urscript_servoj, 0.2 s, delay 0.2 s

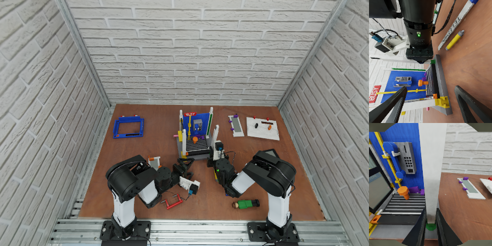R joints 45 114 29 71 35 8, 360 -82 84, 97 15 -20, 15 -99 0, 16. L joints -43 108 13 81 8 79, 256 33 80, 61 -76 -23, -31 3 -95, 88. Camera -121 68 897, 62 0 -78, 1 -100 1
servoj([0.7937, 1.9871, 0.5009, 1.2456, 0.6176, 0.1380]) # right
rq_move(209) # right
servoj([-0.7485, 1.8786, 0.2266, 1.4090, 0.1387, 1.3806]) # left
rq_move(1) # left

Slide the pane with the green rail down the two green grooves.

servoj([0.7843, 1.9872, 0.4894, 1.2551, 0.5843, 0.1365]) # right
rq_move(131) # right
rq_move(2) # left
